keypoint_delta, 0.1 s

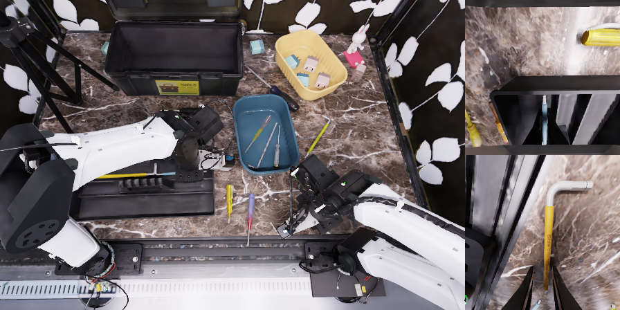R 227 686 107, 2 100 -2, -50 2 86, 27. L -88 674 223, 1 100 2, 5 2 -100, 7. Camera 700, 3 93 38, 100 -3 0

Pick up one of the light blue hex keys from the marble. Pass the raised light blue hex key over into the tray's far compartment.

R498503502501501500496499508 L501509501494500502495502488
